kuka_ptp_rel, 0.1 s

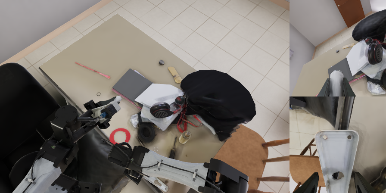R joints 74 119 84 -54 0 14, 108 62 13, 1 1 -100, 86 -51 0, 57. L joints -16 51 31 6 22 37, 297 161 240, 76 -61 -22, -62 -59 -51, 20. Camera 25 44 847, 44 2 -90, 8 -100 2

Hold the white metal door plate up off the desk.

R: PTP_REL {A1 -0.03, A2 0.07, A3 0.55, A4 -0.50, A5 0.01, A6 -0.03}
R: GRIP(57.9)
L: GRIP(0.0)
